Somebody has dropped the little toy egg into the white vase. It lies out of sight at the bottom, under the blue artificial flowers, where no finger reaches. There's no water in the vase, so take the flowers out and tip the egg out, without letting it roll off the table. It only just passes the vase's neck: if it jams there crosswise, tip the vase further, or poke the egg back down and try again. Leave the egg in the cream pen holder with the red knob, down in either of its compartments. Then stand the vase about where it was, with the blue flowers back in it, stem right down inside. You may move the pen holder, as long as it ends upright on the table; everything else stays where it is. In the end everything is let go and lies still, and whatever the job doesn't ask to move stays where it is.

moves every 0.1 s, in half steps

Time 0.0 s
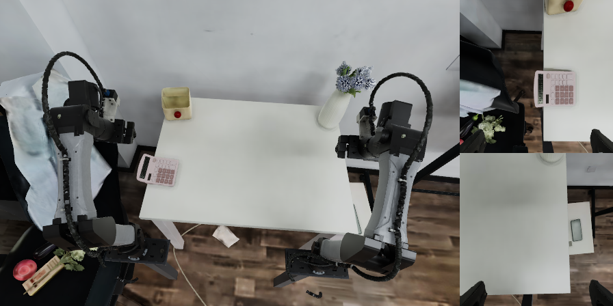C559 R597668358503589546600500492093 L418666370501588548600502494093

R504502508506500500500 L501510512500498500460
R505504514512498501500 L503518524500498500460
R512512533522498499500 L507532548502496500463
R517512549534496498500 L512538569506494500483
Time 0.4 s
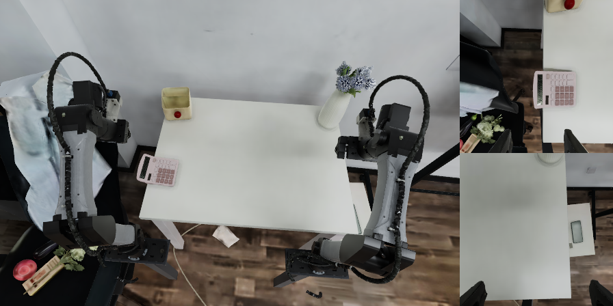C559 R598672360503588548600501492093 L419670372501589546600501494043

R520510565542496496500 L513542585508492498491
R522506575548494497500 L513540593512490499500
R522498577548494495500 L511534591514490499500
R522494579550494495500 L513534593516490499500
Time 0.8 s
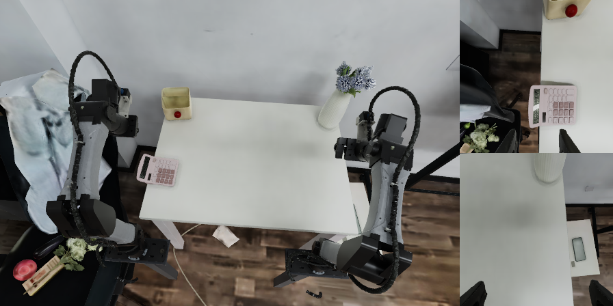C559 R601679368504580561600502492093 L422679383501589546600500496038

R521488581552494495500 L513532593516488499500
R522486577552494497500 L513532593516488499500
R524490579552496497500 L513534593516490499500
R523494581550496497500 L513536593516490499500
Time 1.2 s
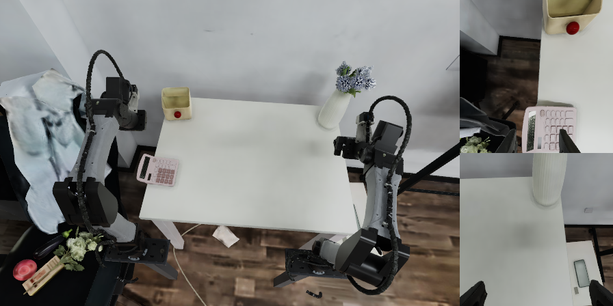C559 R605684377503568574600502493093 L425686395500587550600500500038

R523498581548496499500 L511534589514490499500
R525496582550496499500 L513530595516490497500
R527496582550496499500 L515524597518490497500
R524490575550496497500 L515516597520490497500
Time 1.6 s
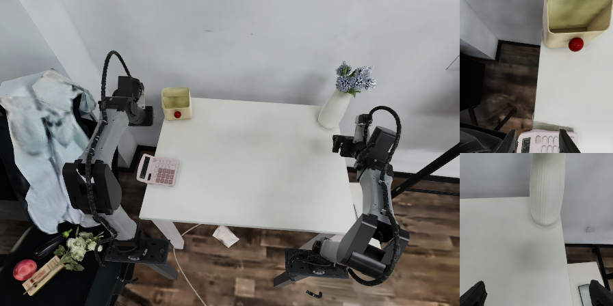C559 R608690385503556583600503494093 L426693405499586551600499503038

R524484577552496497500 L516514599520490497500
R524482575554496495500 L516510603522490497500
R524482571552496495500 L516510601522490499500
R524482569552496495500 L516516599520490499500
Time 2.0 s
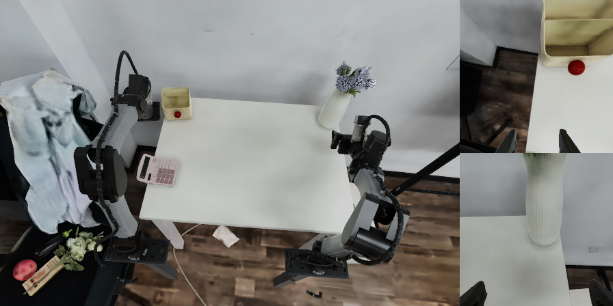C559 R611696395502541591600504496093 L429700417498584554600498507038

R524476567552498495500 L515516595518490499500
R523474561550498495500 L513514591518492497500
R515468545542498496500 L508504571516492499500
R514462539540496494500 L509500561516494499500
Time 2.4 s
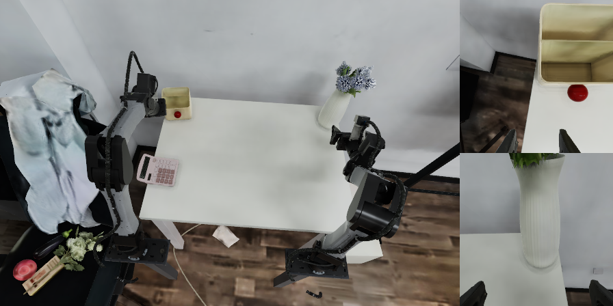C559 R615699404502525597600503497093 L431706428497582557599497510038

R512458535538496494500 L509494555514494499500
R514466533534498496500 L511494555514494499500
R512470531530498496500 L509498551512496499500
R513462527526498495500 L508500541510496499500
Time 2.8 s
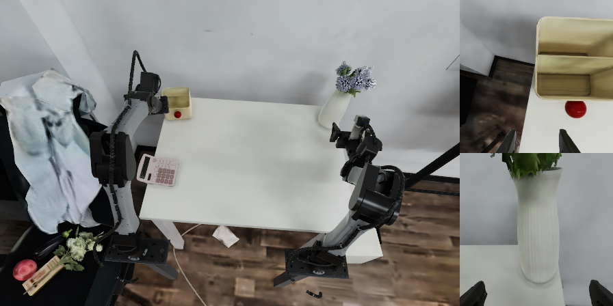C559 R616700409502513599600502498093 L432708434496581559599496512038

R511460525526498495500 L506498538510496501500
R511462523524498497500 L506494536510496501500
R509470519520498497500 L506492534510498501500
R505474512514498499500 L503488524508498498500
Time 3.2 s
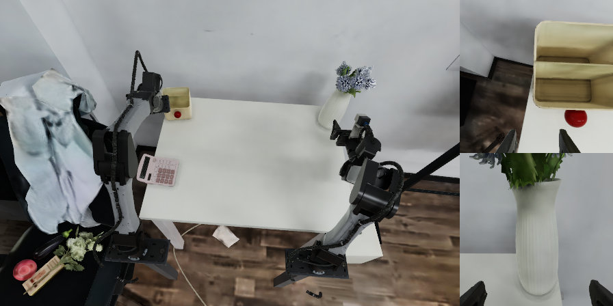C559 R617699411502506600600501498093 L433710436496580560599496512038

R502472508510500497500 L499484514508500498500
R502472506508500496500 L499482512508500498500
R502474506508500498500 L501482512508500500500
R502474506508500498500 L503482512508500500500
R502474506508500498500 L503482512508500498500
R504474506508500498500 L499484512506500498500
R504474506508500498500 L499484512506500498500
R502474506508500498500 L501482512508500500500
R502474506508500498500 L503482512508500500500
R502474506508500498500 L503484512506500500500
R504474506508500498500 L499484512506500498500
R504474506508500498500 L499482512508500498500
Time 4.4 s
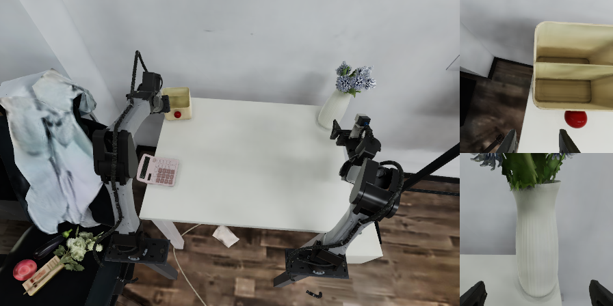C559 R617698411502505600600501498093 L433710436496580560599496512038

R504474504508500498500 L501484512508500498500
R502476504506500498500 L503484512506500500500
R502478504506500498500 L503484512506500500500
R502478504506500498500 L501484512506500498500
R502478504506500498500 L499484512506500498500
R502478504506500498500 L501484512506500498500
R502478504506500498500 L503484512506500500500
R502478504506500498500 L503484512506500500500
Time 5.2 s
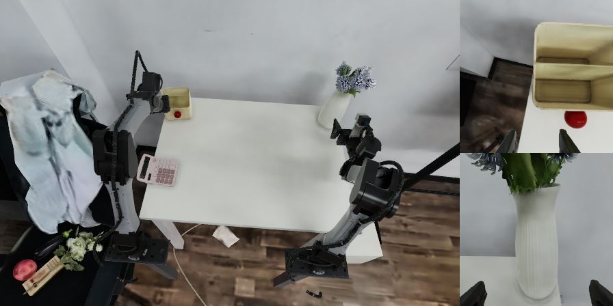C559 R617697411502504600600501498093 L433710436496580560599496512038

R502482504 L501484512506500500500
R500488502 L499484512506500498500
R500492500 L499484512506500498500
R500496498 L501484512506500498500
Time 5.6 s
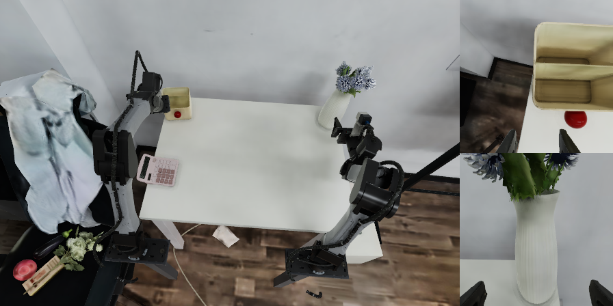C559 R617696412502502600600500498093 L433710436496580560599496512038

L503484512506500500500
L503484512506500500500
L503484512506500500500
L499484512506500498500
L499484512506500498500
R500502502 L498486530510502499500
R502506504498500502500 L497488548514504497500
R502508504 L496502562514506497500
R502508504 L492522570512508499500
R500510504 L488536563508506500500
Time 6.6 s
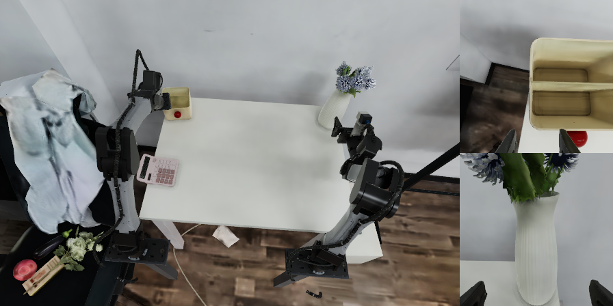C559 R617695412502501600600501498093 L433711441497578562599495511038

R500510502 L491536558506504500500
R502510502 L494516542508504500500
R502510502 L496506542510504499500
R500510502 L496502540510502499500
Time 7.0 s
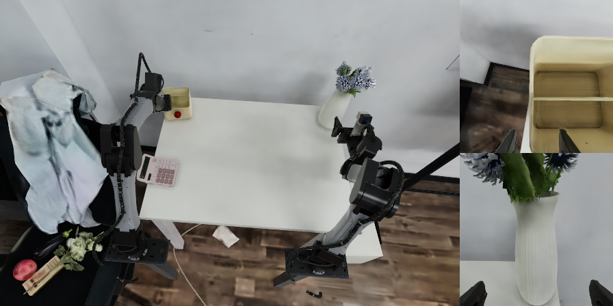C559 R617695412502501600600501498093 L432718446498579562599495510038

R500510502 L496506542510502499500
R500510502 L494514538508502500500
R502510502 L494514532506502500500
R502510502 L494506530508502500500
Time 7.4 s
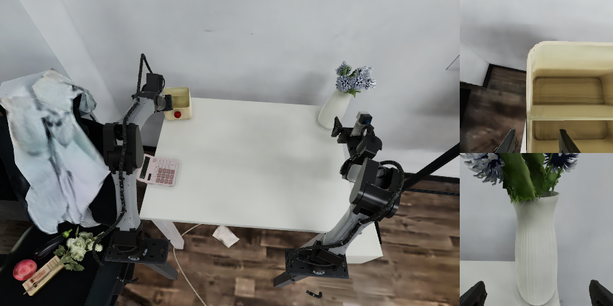C559 R617695412502501600600501498093 L432721449498579562599495509038

R502510502 L495498522506500500500
R500510502 L495496512
R500512502 L496498504502500500500
R500512502 L496500502
R502510502 L496500502
R502512502 L496500502
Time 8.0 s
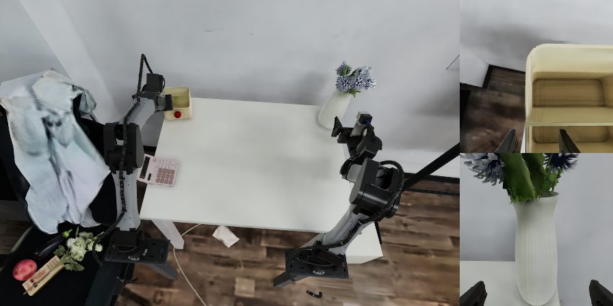C559 R617695412502501600600501498093 L432721449498578562599495509038

R500512502 L496498502
R500512502 L496498502
R500512502 L496498502
R502512502 L496498502
R502512502 L494498502
R500512502 L496498502
R500512502 L496498502
R500512502 L496498502
R502512502 L496498502
R502512502 L496498502
R502512502 L496498502
R500514502 L490484499502500500482
R500514502 L484470497502500500482
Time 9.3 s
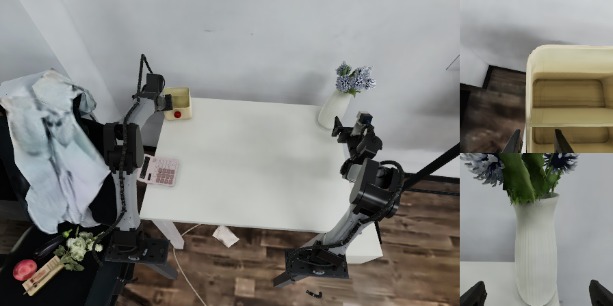C559 R617695412502501600600501498093 L432721449498578562599495509026

R500514500 L488482497500500502470
R502514500 L496492498500500502479
R502514500 L502470498500500500493
R500514502 L504448498
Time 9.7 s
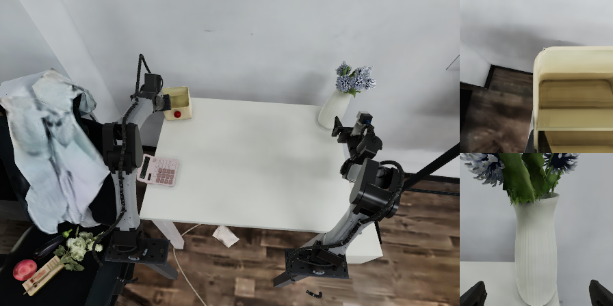C559 R617695412502501600600501498093 L430721449497579562599496510003

R500514502 L512420495502500500500
R500514502 L520394497506498500500
R502514500 L526384501512498499498
R500514502 L548398493512496499498
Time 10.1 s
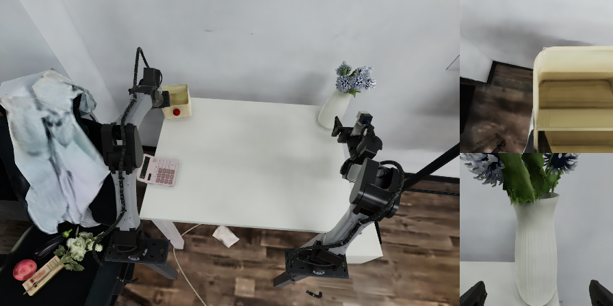C559 R617695412502501600600501498093 L431716448496581559599497510003

R500514502 L573418480510494499498
R500514502 L594432471508492498498
R502514500 L573436480510494497498
R502514500 L565442480512490497498
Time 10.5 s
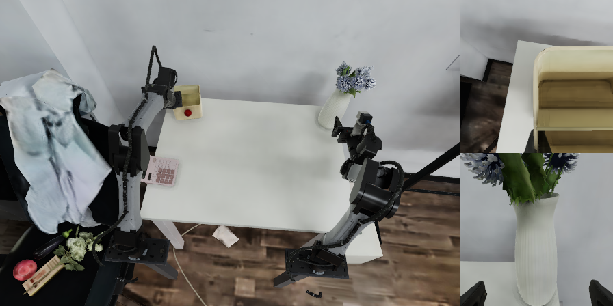C559 R617695412502501600600501498093 L445713444497581558600497509003

R500512500 L563446480512488497498
R500512502 L567446478512484499498
R500512502 L557444485514486499498
R500514508 L569450484512488497498
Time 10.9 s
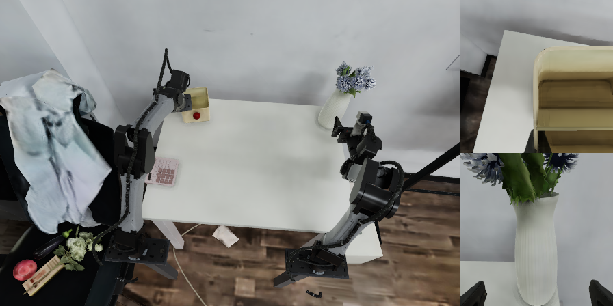C559 R617695412502501600600501498093 L454713440494582557599499513003

R499518512500498502500 L571458488512488497498
R499522518502498504500 L577464488510486499498
R499526516 L558464495510486499498
R497516526508496502500 L568466494512486499498
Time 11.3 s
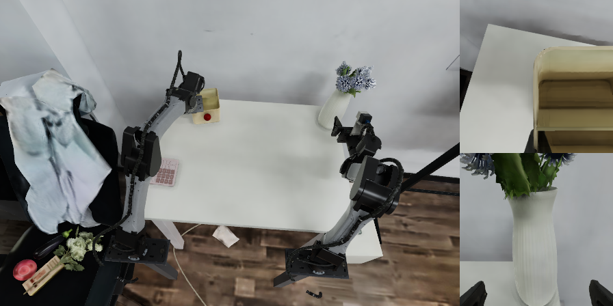C559 R618697414502502600600502498093 L465710437492581558599498515003

R496498536518496501500 L573480490508486498498
R495490548524494499500 L579490484506484500498
R492494536520496499500 L563492490506486500498
R494490542522496499500 L563494484506486500498
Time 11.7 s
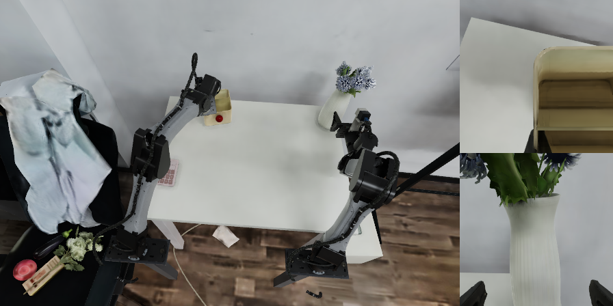C559 R619697421500493600600503501093 L478711433491581559598499517003

R495486554526496499500 L563494484506484500498
R498486564528496500500 L567494486508484500498
R496496570522498501500 L550514493510486499498
R496502566516500503500 L534530494510488499498
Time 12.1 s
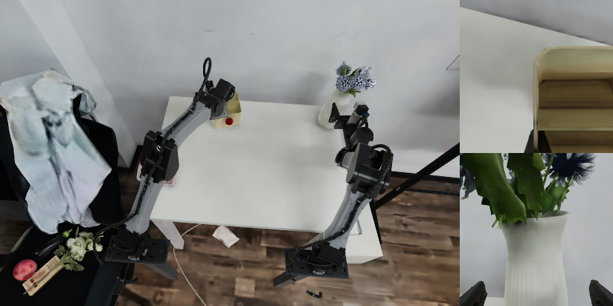C559 R618694432496480598600501504093 L487713430489580559598498520003

R497504550510502503500 L514528501510490499498
R498510544 L505518510512490499498
R502520538 L503500518516490497498
R502524542 L505492520516492495498
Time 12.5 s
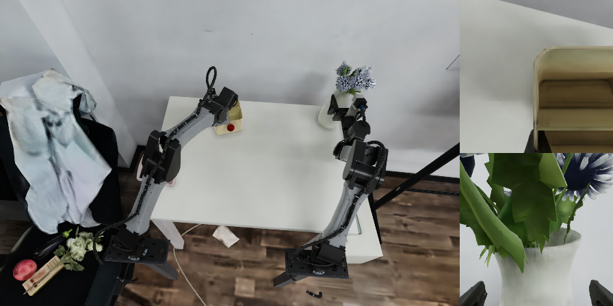C559 R618691439496474596600500505093 L488720429487581558598500522003

R502534534492504502500 L505488516514494495498
R500540530490504503500 L505490514514494497498
R501542526490504501500 L505492514512494497498
R501540524492504502500 L503494510510494497498
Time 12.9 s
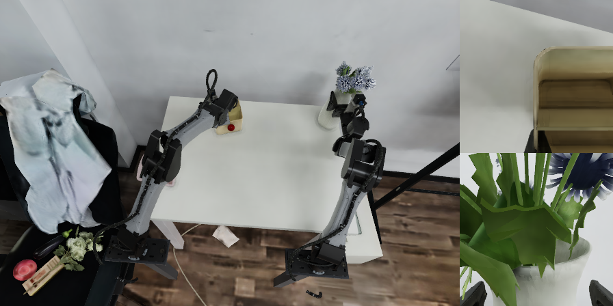C559 R618691443496474596600501504093 L488721430488579560597498523003

R501534516492502502500 L502492506506496498498
R501526510492502500500 L500492504
R504518504 L500492502
R504512502496502498500 L498494502502498500498
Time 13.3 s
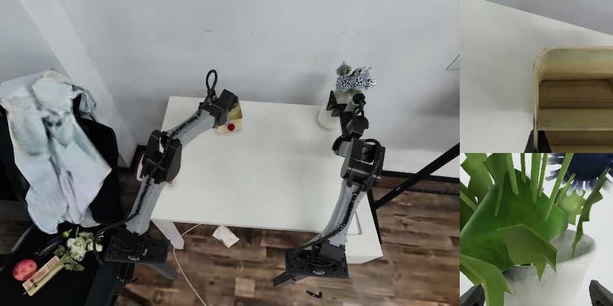C559 R618692444496475597600501504093 L488721430488578561597497523003

R502510502 L498494502
R502508502 L498494502
R502508502 L498494502
R502508502 L498494502
R502508502 L500494502
R502508502 L498494502
R502508502 L498494502
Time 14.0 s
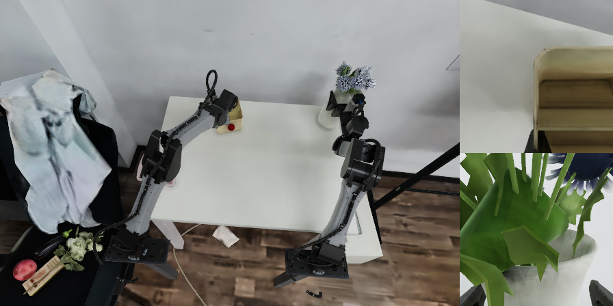C559 R618692444496475597600501504093 L488721430488578561597497523003

R502508502 L498494502
R502508500 L498494502
R502508500 L498494502
R502506500 L500494502
